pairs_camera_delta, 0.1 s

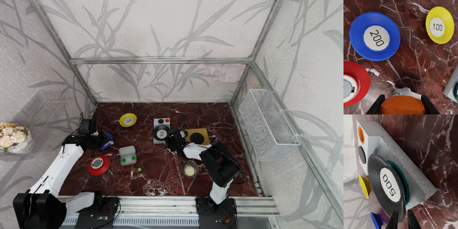R -29 163 955, -42 -6 90, 38 89 24, 15. L -378 150 836, 2 16 99, 74 -67 10, 45. Camera 905, -1 -63 -78

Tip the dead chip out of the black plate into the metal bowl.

R: position x=-4 y=-2 z=+7 rotation rx=+0.2 ry=-0.1 rz=+0.1 grip=-1 | L: position x=+0 y=+0 z=+0 grip=-45
